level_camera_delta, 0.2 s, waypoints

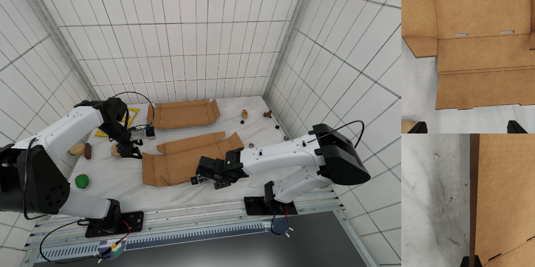R 66 631 316, -10 88 46, -24 -47 85, 2. L -254 535 377, 33 94 6, 20 -1 -98, 65. Camera 675, 0 75 66, 100 0 0

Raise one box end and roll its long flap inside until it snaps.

R500500500499499500498 L479519521503508481526
